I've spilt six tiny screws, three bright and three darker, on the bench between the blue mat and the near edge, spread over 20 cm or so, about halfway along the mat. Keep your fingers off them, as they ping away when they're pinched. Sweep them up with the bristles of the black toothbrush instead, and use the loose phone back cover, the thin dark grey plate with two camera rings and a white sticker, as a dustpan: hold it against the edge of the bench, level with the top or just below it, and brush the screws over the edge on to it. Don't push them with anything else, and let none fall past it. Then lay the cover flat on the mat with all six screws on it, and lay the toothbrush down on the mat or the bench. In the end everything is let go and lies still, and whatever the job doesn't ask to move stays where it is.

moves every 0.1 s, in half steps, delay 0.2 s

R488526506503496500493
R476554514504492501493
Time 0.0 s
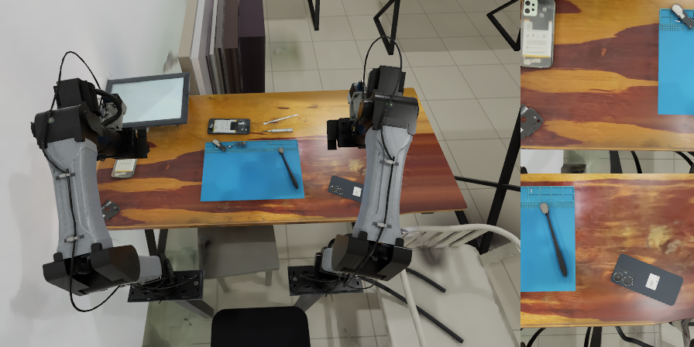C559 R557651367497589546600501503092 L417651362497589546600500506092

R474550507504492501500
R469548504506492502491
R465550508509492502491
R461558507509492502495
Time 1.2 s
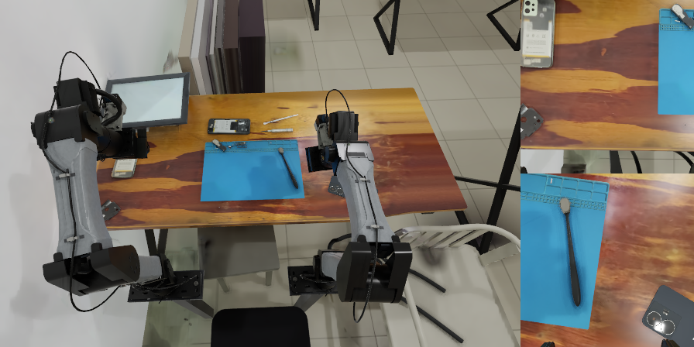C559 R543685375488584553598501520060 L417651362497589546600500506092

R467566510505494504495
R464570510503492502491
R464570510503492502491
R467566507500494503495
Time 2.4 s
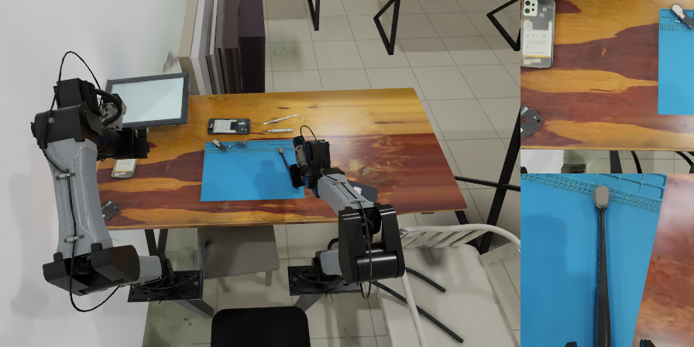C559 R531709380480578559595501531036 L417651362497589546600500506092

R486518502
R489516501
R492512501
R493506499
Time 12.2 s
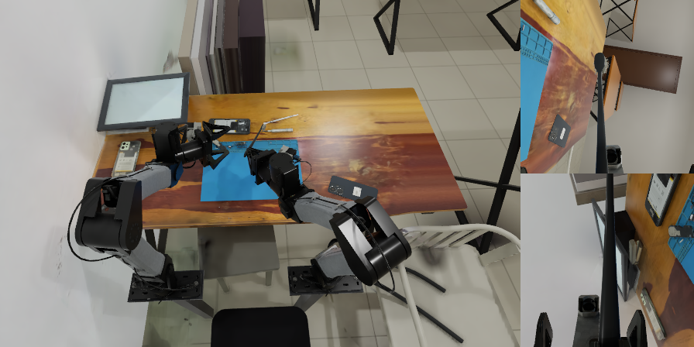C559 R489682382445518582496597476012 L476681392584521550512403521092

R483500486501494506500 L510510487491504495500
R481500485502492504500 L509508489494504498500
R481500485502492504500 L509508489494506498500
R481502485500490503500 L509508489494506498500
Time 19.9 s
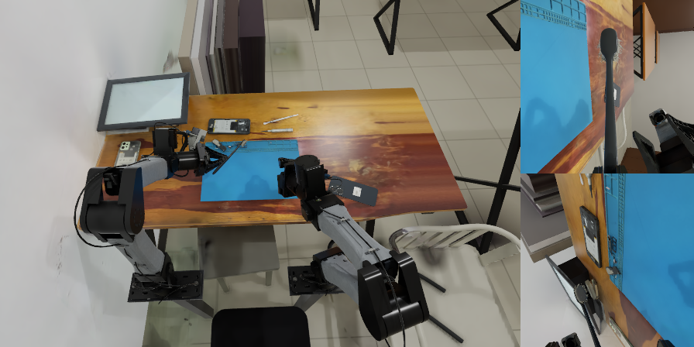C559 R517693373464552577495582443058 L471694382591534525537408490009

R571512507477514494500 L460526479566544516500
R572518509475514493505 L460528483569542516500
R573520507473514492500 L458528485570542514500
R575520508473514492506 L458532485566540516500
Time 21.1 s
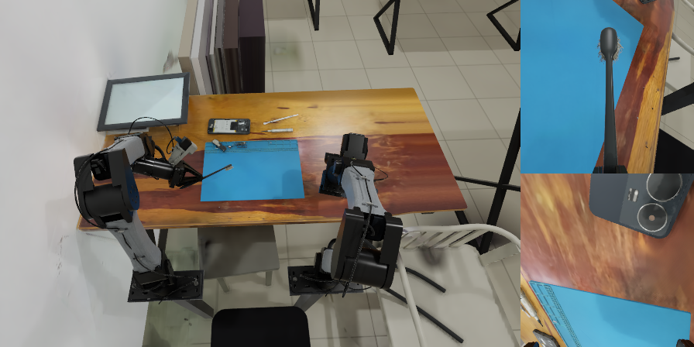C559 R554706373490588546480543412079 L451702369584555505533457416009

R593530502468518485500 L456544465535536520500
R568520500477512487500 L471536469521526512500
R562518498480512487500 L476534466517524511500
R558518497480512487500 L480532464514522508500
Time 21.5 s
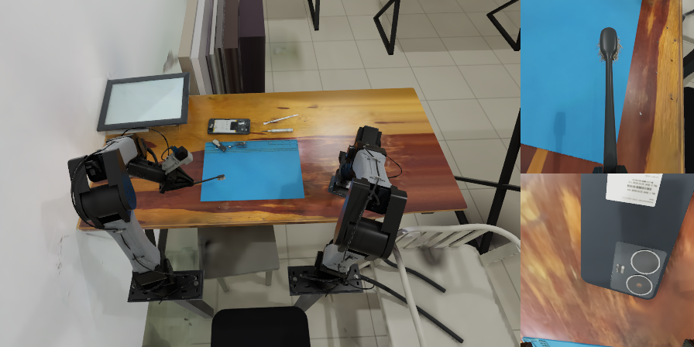C559 R566711374497595532474530408085 L444706368577564505522481404009

R561522497479512488500 L478530463514520508500
R551518497483510489500 L485524468511514506500
R545514495485510490507 L488520470509512505500
R541512494486508492507 L490516474509510505500
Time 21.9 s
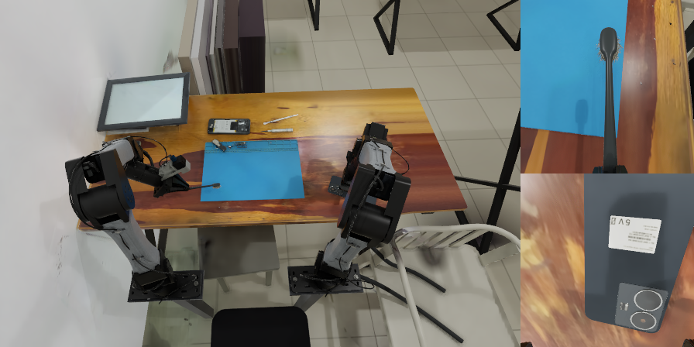C559 R573713374502597524471523407085 L440709364573568503513490401009

R539512495486508492500 L490516477508510503500
R537514496486508492500 L492516478506508502500
R534512496488508493500 L492518478504508501500
R533512493488508493500 L493516477504506501500
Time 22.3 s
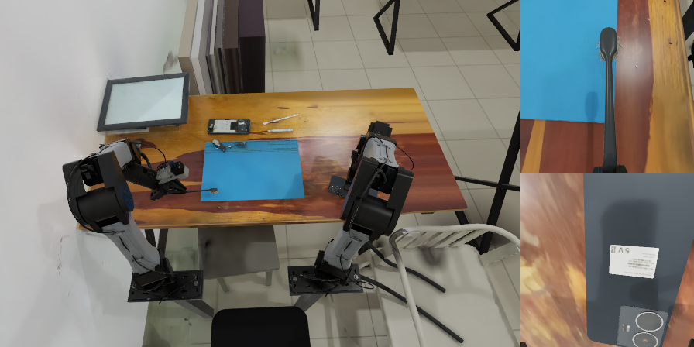C559 R577714374504598519469519407091 L438710363570571503507497400009

R533512493488508493500 L495516478504506501500
R528510494491506493500 L496512479
R522510495492506494500 L499512482
R519508495494504495500 L504510482
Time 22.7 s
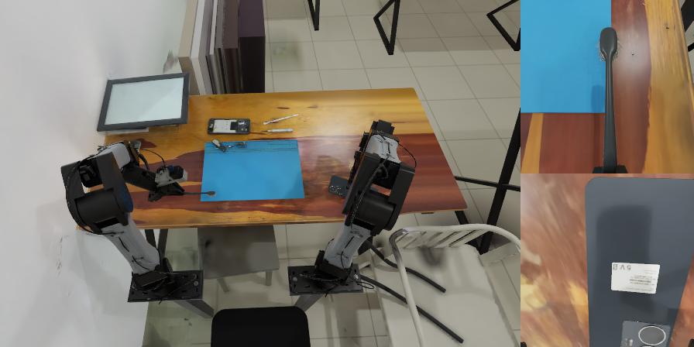C559 R579715374506599515467516407091 L437711362568573504503502400009

R517506495494504495500 L505510484497500495500
R517506495494504495500 L505510484497500495500
R515506494495504496500 L505510484497498495500
R512506494495504496500 L504506488497498495500
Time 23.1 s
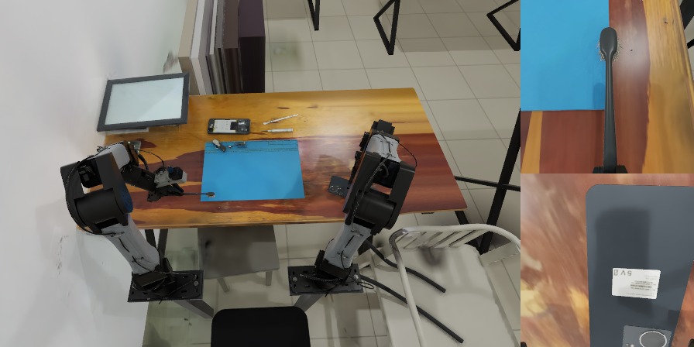C559 R580715374507599515467516407091 L436712361568573503502502400009

R508504496 L504502495
R504502498
hold
hold
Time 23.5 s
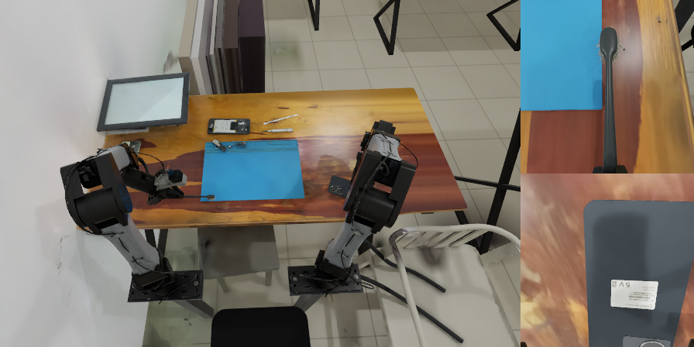C559 R582716373508599512466515407091 L436713360569573503502501400009

hold
hold
hold
hold
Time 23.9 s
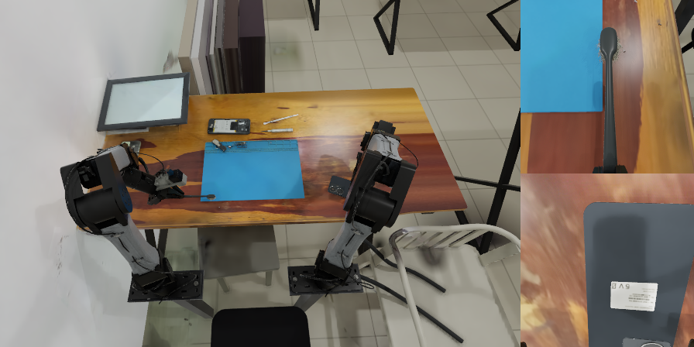C559 R582716373509599512466515407091 L437712360570572503503501400009

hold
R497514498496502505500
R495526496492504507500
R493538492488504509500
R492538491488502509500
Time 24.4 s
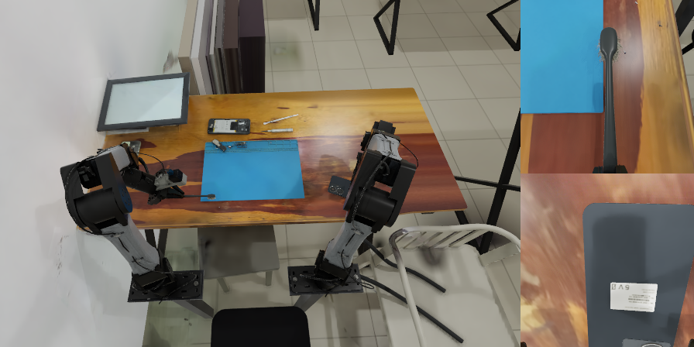C559 R582717373508599510466513407091 L437712360570572503503501400009

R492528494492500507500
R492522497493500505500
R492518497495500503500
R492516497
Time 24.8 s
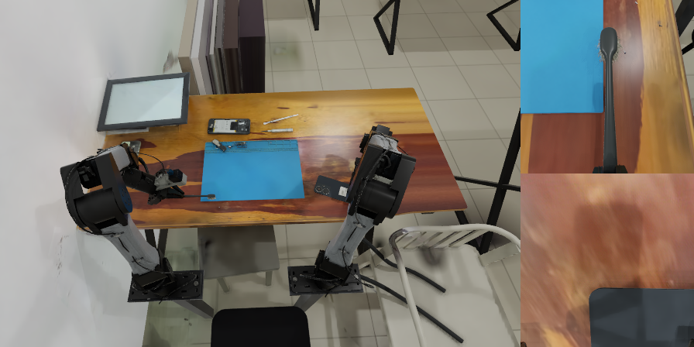C559 R581723372505600504465506407091 L437712360570572503503501400009

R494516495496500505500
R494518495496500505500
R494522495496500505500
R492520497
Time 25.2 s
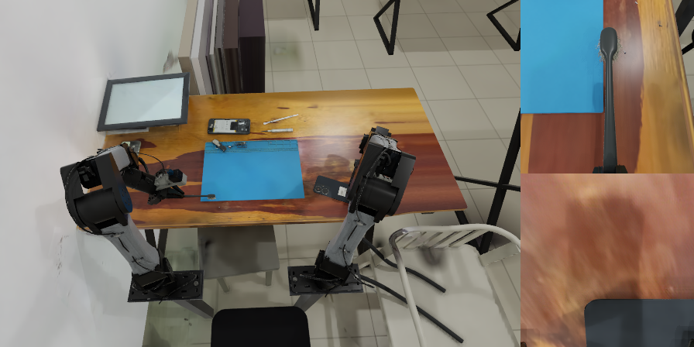C559 R581725371504600502464503407091 L437712360570572503503501400009

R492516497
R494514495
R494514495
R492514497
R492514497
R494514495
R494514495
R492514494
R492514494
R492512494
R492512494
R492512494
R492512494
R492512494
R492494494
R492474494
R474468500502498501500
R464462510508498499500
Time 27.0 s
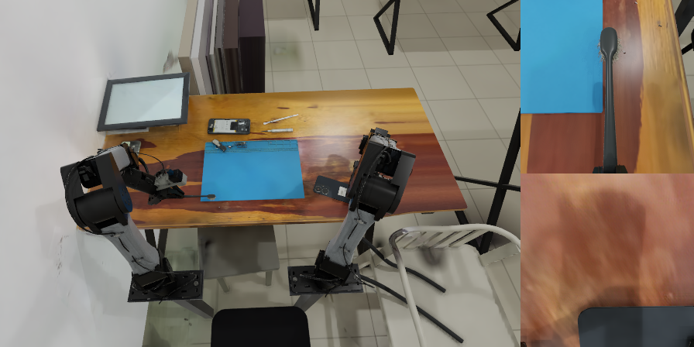C559 R581726370503600500464501407091 L437713360570571503503501400009

R461456517514498496500
R463456514512496497500
R467464507510498497500
R469472504510498497500
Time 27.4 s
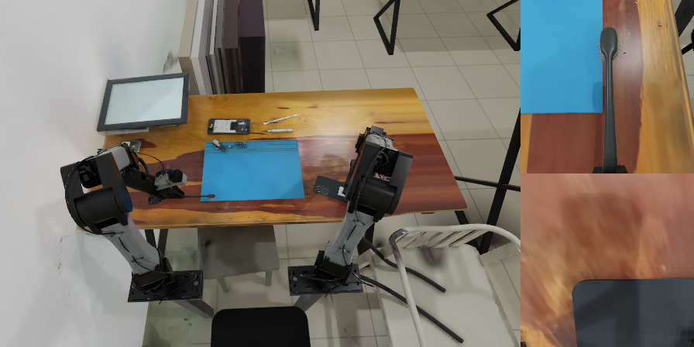C559 R576723372503600502465503406091 L437713360570571503503501400009

R468474502510498497500
R471474505510498497500
R472474506510498497500
R475474506510498497500
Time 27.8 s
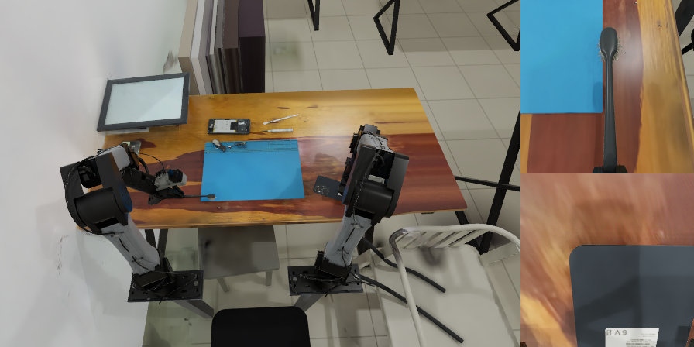C559 R573722372503600504465505406091 L437713360570571503503501400009

R475474506510498497500
R479474504508498496500
R483476502507498498500
R490478500507498498500
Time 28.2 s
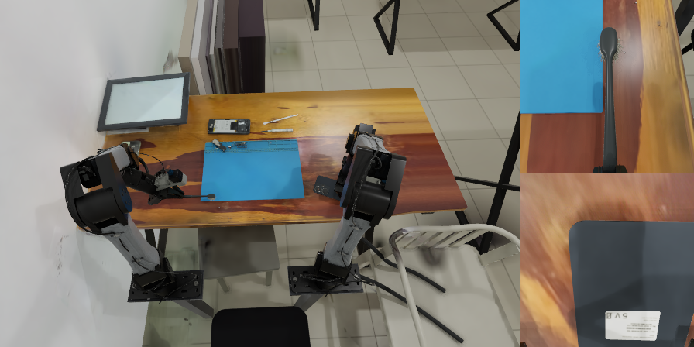C559 R570722373504600506465507407091 L437713360570571503503501400009

R493478499507498498500
R493478499505496497500
R493476499505496497500
R493480499
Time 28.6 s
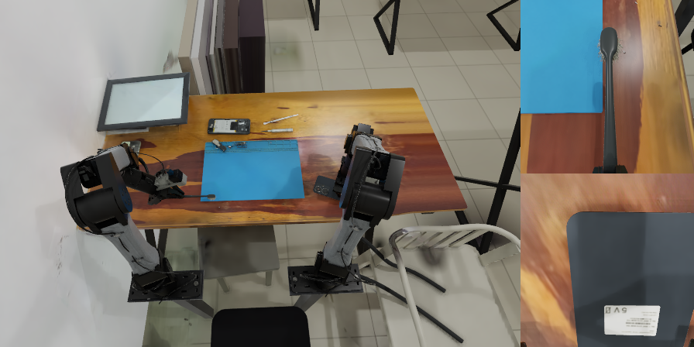C559 R570721373504600507465508407091 L437713360570571503503501400009

R495490496
R498500496
R500502497
hold
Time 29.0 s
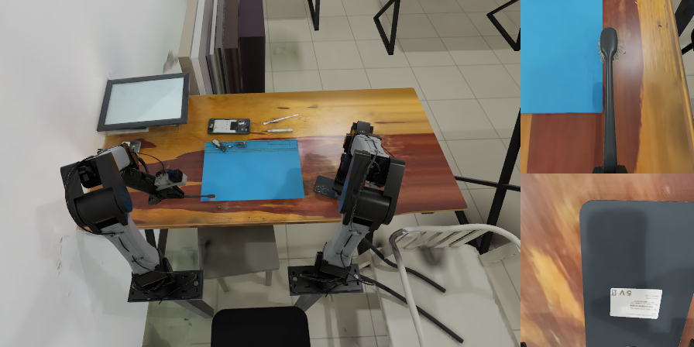C559 R569719374505599510466511407091 L437713360570571503503501400009

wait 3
R497506495497504500500
R493512492496506502500
R493522489492506504500
R494528488489504504500
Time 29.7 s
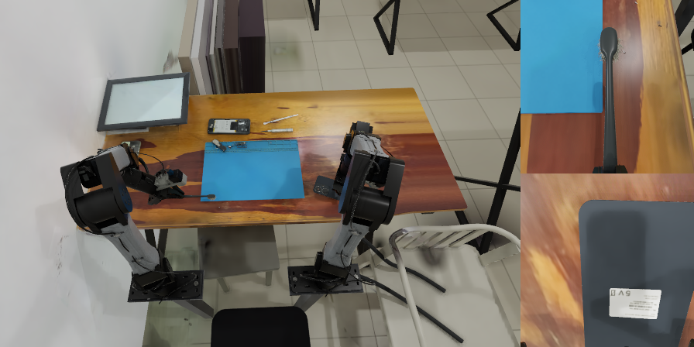C559 R568719373505599510466511407091 L437713360570571503503501400009

R496526489490504503500
R496530489489502504500
R496530489489502504500
R497530490489502504500
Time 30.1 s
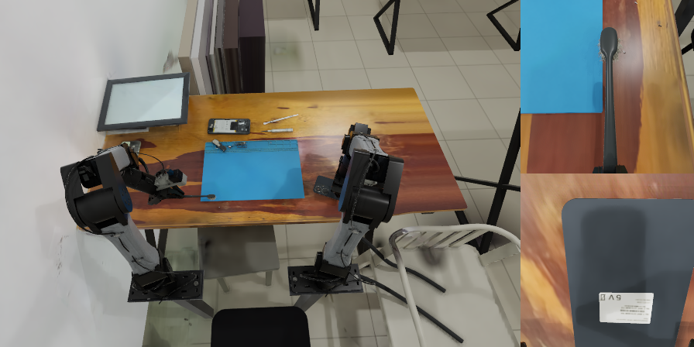C559 R568721372505600507465508407091 L437713360570571503503501400009

R497528490489502504500
R497528490489502504500
R497528490492502504500
R498530493493502502500
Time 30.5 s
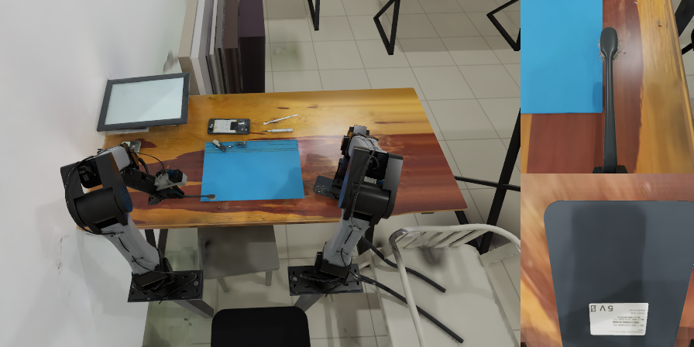C559 R568724371504600503465504407091 L437713360570571503503501400009

R498524496495502503500
R498520496
R498516499
R500514500
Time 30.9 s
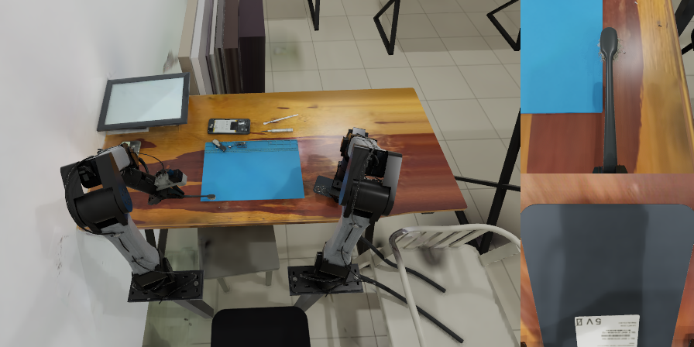C559 R567726370503600500465501406091 L437713360570571503503501400009

R500514500
R500514500
R500510500
R500510500
R500510500
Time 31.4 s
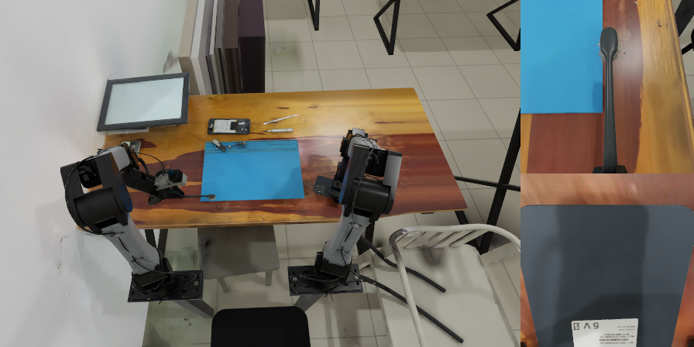C559 R567726370503600500465501406091 L437713360570571503503501400009

R500510500
R500510500
R500510500
R500510500
R500510500
R500510500
R500510500
R500506500499502502494
R500502500499502502494
R500502500499502502488
R500502500499502502488
R500502503499502502488
R500502503499500502488
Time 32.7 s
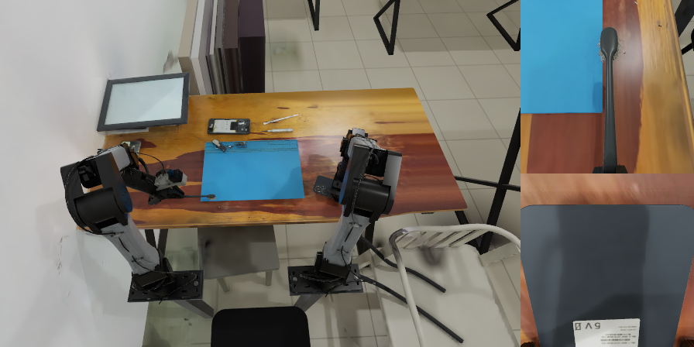C559 R567726370503600500464501407076 L437713360570571503503501400009

R500486503500500500488
R500470503500500500494
R500442503500500500494
R503416512506500499494
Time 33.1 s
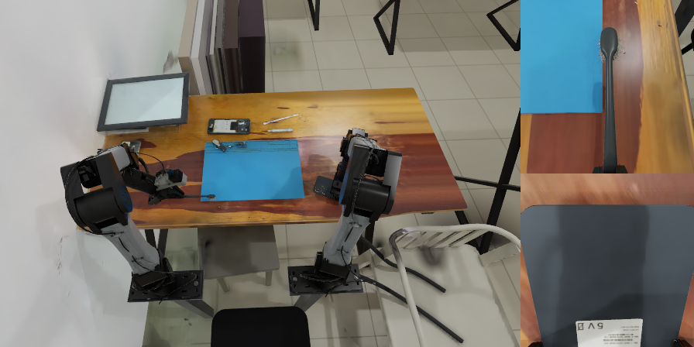C559 R567726369502600498464499407073 L437713360570571503503501400009

R482412516514486496504
R460418512518472496500
R438446495514458496500
R429472480511452496500
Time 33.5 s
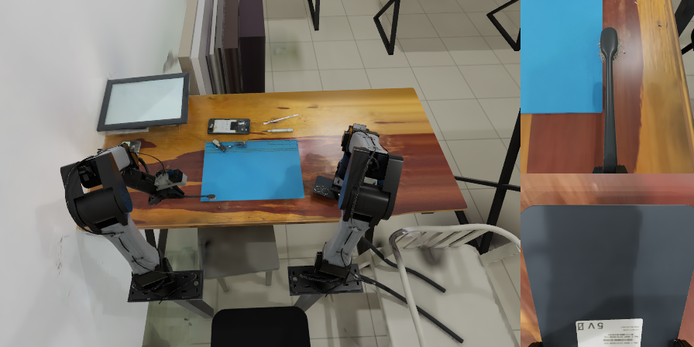C559 R563716367502600497469498405073 L437713360570571503503501400009

R452490477504466498500
R453492476504464498500
R446492475505460497500
R454490481507466498500
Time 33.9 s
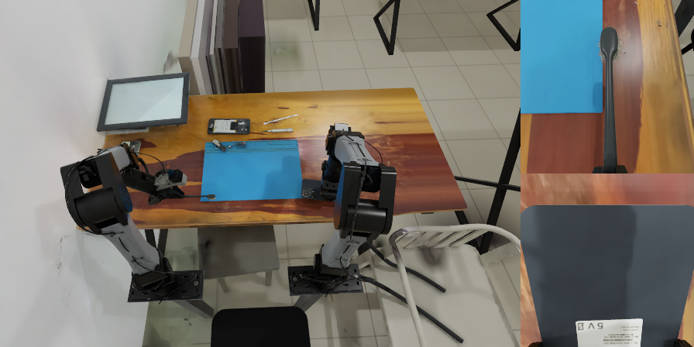C559 R553714363503600499489499401073 L437713360570571503503501400009

R452490483508466496500
R445494479508462496500
R455494483507468498500
R452492483507466498500
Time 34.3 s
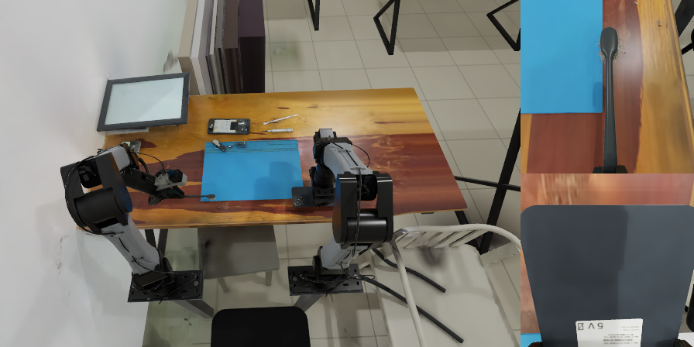C559 R544714357504600500509500400073 L437713360570571503503501400009

R445494479508462496500
R454494484507468498500
R452494483507468498500
R443494478507462498500
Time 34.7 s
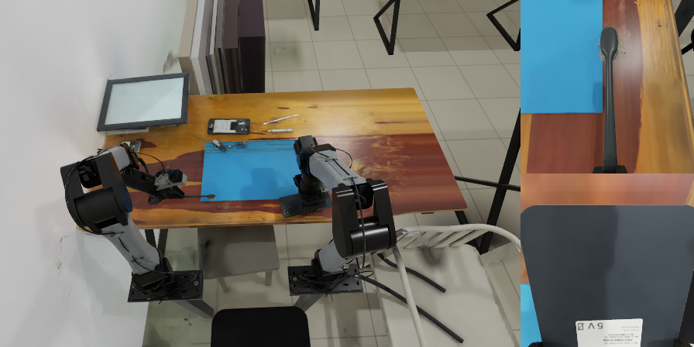C559 R535715353504600502528501404073 L437713360570571503503501400009

R454494484507468498500
R452494483508468499500
R443496478508464499500
R454494481506470499500
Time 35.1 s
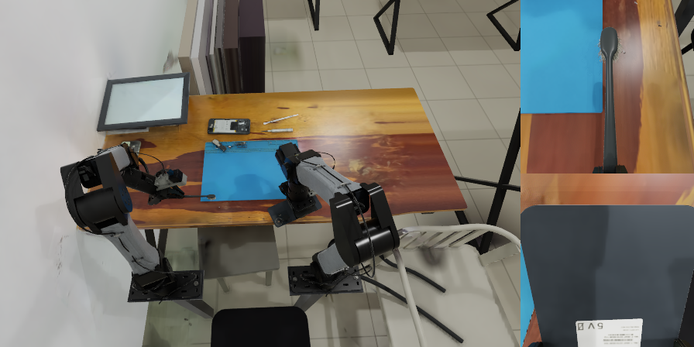C559 R527715349505600504544501410073 L437713360570571503503501400009

R451494482506468499500
R442494480507464498500
R454494484506470499500
R450496483507470501500
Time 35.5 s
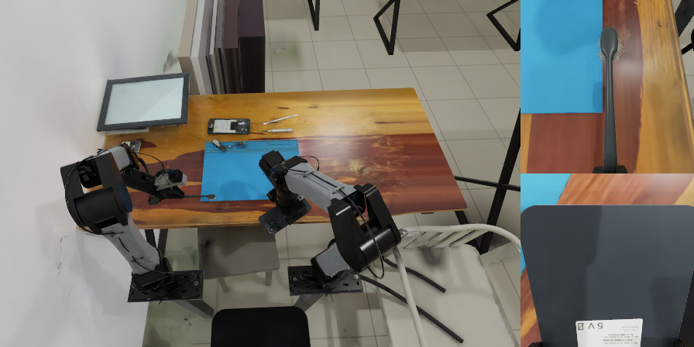C559 R517715344505600506562501421073 L437713360570571503503501400009

R441498481506464499500
R450498486506470499500
R447498486504468498500
R433494485506464499500
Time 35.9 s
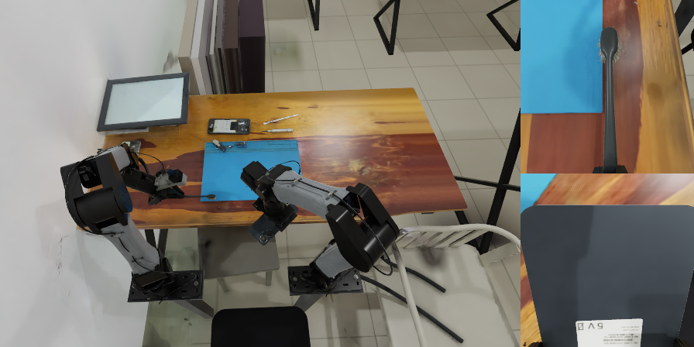C559 R509716339505600508575502434073 L437713360570571503503501400009

R441492491506470502500
R432488495508468503500
R423486491508462503500
R432486495508468503500
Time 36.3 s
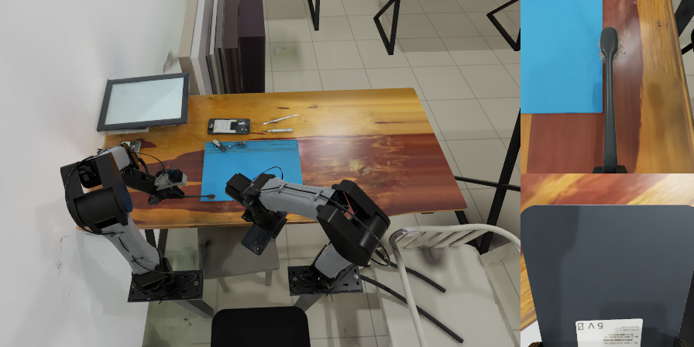C559 R503717334506599508585499447073 L437713360570571503503501400009

R431488494506466505500
R422488489508462503500
R431488494506468505500
R428488491506464505500
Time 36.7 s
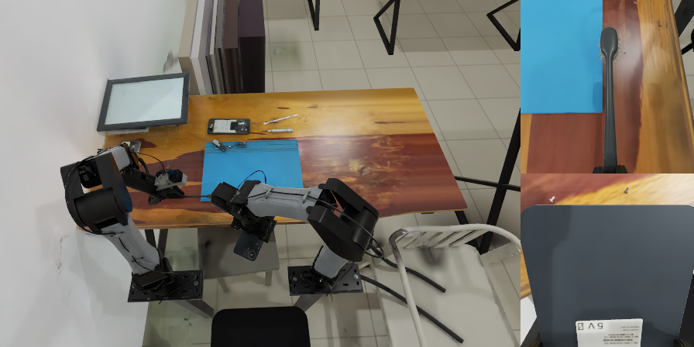C559 R494718330505599510593499464073 L437713360570571503503501400009

R425486489506462505500
R429488490506466505500
R435488492506470505500
R441488494506472505500
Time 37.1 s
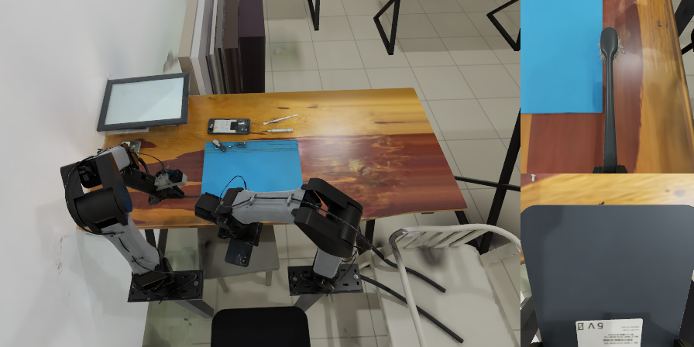C559 R485719326503599511598499482073 L437713360570571503503501400009

R439486493506472505500
R444486497505476504500
R452486500503482505500
R462492503503486505500
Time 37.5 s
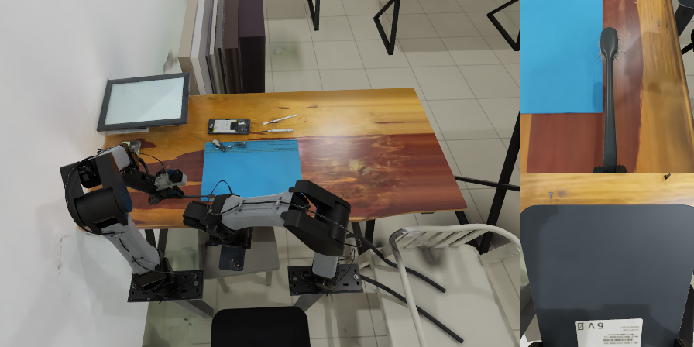C559 R479719324502599512600498495073 L437713360570571503503501400009

R469498501503488505500
R468500502503488505500
R470502502503490505500
R472504503505490504500
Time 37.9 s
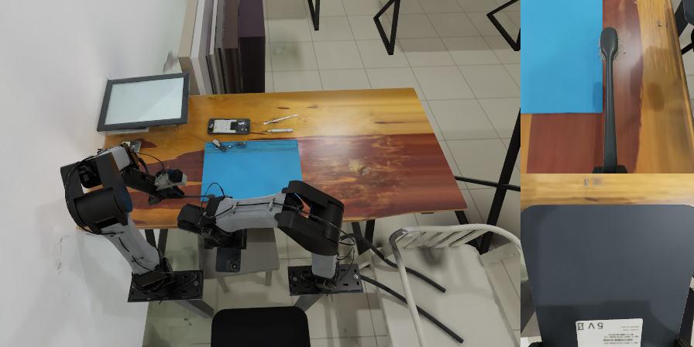C559 R476720323502599512600498500073 L437713360570571503503501400009

R472502503505492504500
R476498504503492502500
R478494505502494504500
R478490508503496505500
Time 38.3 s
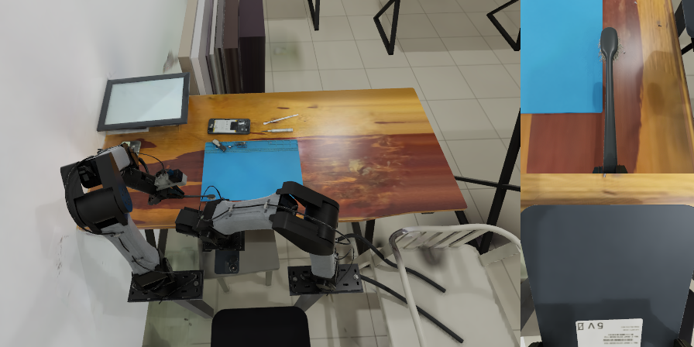C559 R475722322502599513600498502073 L437713360570571503503501400009

R477488507502496507500
R477488507502496507500
R478490505503496505500
R482490506503498505500
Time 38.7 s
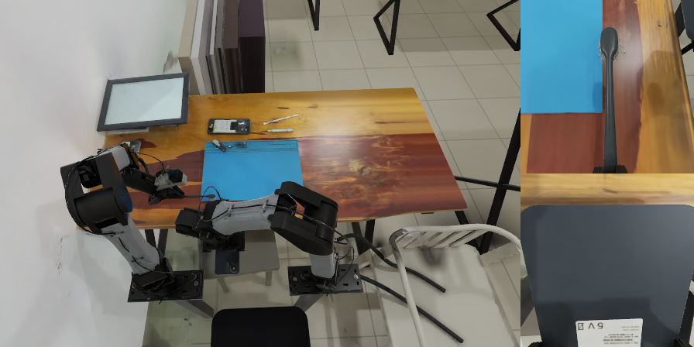C559 R475722322501599513600498503073 L437713360570571503503501400009

R489494504
R493496502
R496498502
hold
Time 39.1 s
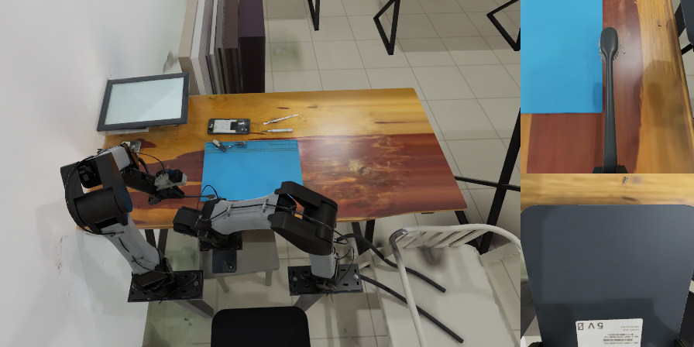C559 R473721323499599514600500504073 L437713360570571503503501400009

hold
hold
R501506483 L507508498
R502514466497500500500 L512518497500498500500
R503522461 L522528495500496500500
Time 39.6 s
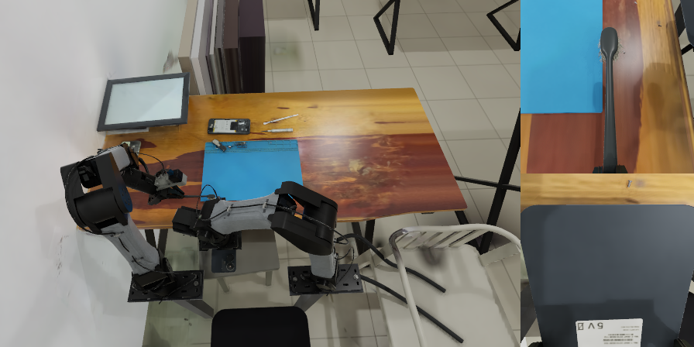C559 R472721323499599515600501505073 L437713360570571503503501400009

R513530467495504496500 L528532494498492499500
R523546477495506493500 L533526493497492498500
R528558484496506492500 L535518494495492496500
R530562491495506491500 L526512500498494496500
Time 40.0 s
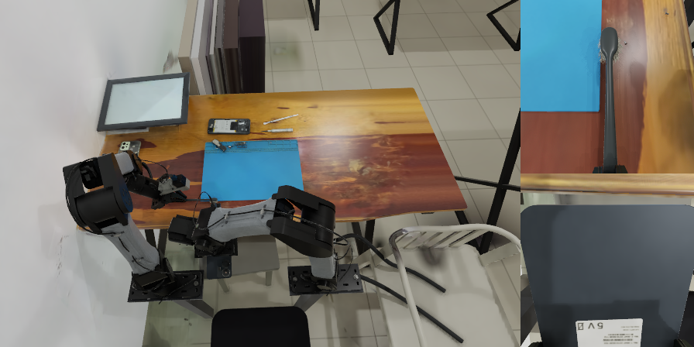C559 R469723319495599515600504507073 L439719359569573505505502400009

R532558495495504491500 L518508504501496496500
R530546498495504491500 L513504506
R523530493496504492500 L512508504
R516520490496504492500 L512514501
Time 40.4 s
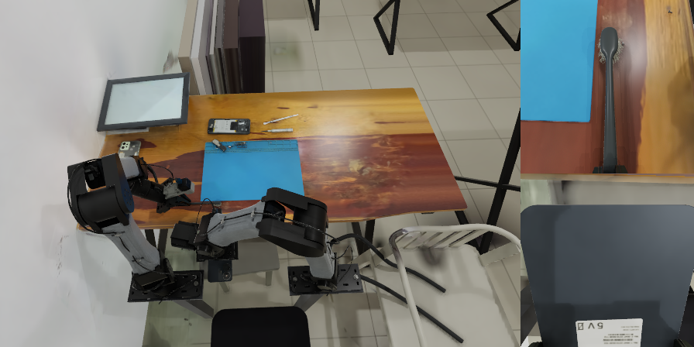C559 R469730318496599515600503507073 L441722358569572506507501400009

R514516488495504493500 L510512500
R512508494497504495500 L510514497
R510500503497504498500 L508516499
R509494507497504498500 L507518498
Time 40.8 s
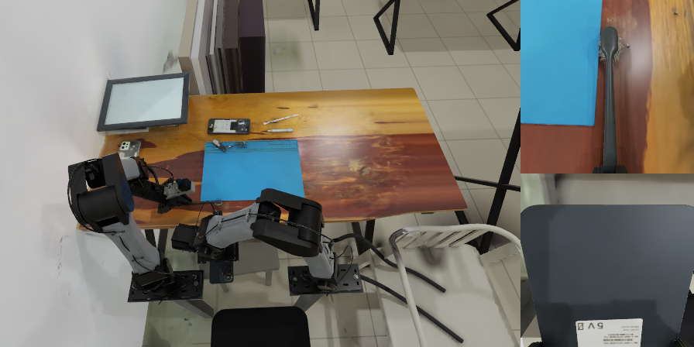C559 R469732318498599515600501507073 L441723359570571507508502400009

R509492512 L505520497
R504490514 L505520497495500503500
R506492512 L505518494495500503500
R507494508 L504514495495502503500
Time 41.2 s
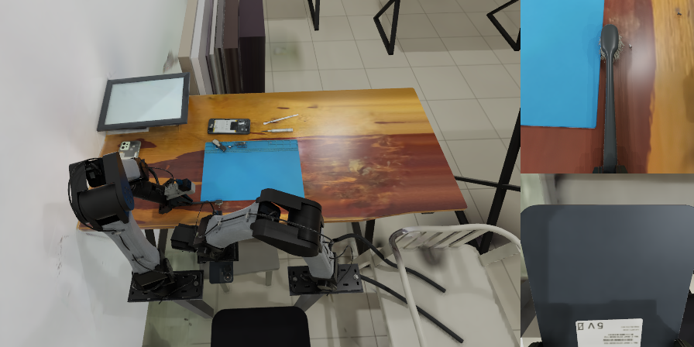C559 R469731318498599515600501507073 L442724359571570508508503400009

R509496505 L504514495495502503500
R510496503 L504514495495502503500
R506496502 L504512495496502505500
R503496500 L504512495496502505500
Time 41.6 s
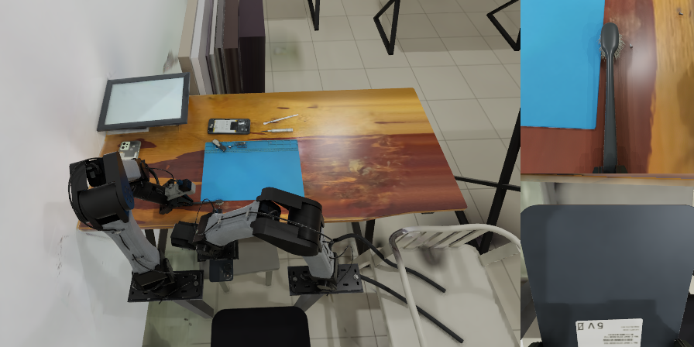C559 R470731319499599514600500506073 L442724359571570508509502400009

L501510496496502505500
L499508494
L499506494
L499506494
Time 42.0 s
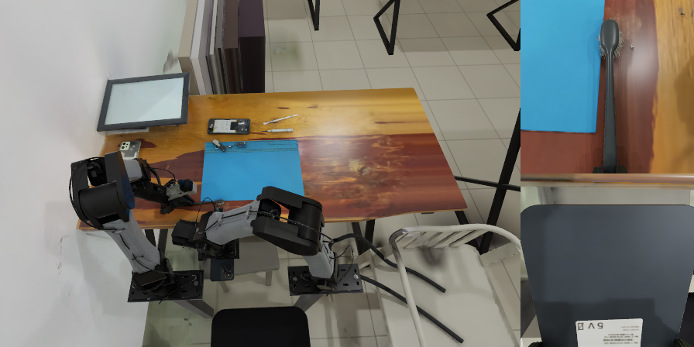C559 R470731319499599513600500506073 L443725359571570507508502400009

L499506494
L499506494
L499506494
L499506494
L498506496
